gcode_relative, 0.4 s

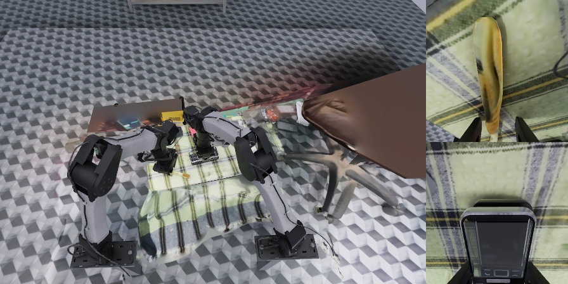R 377 -31 31, 2 2 -100, -98 -22 -3, 52. L 313 105 16, -2 -15 -99, 97 -26 2, 37. Camera -160 -34 930, 55 -4 -83, -4 -100 2

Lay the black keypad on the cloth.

T1 G91 G1 X2.4 Y-15.0 Z10.7 A-0.5 B-1.4 C16.0 S45.4
T2 G91 G1 X8.4 Y-1.4 Z35.9 A-1.6 B-5.7 C-1.4 S38.2
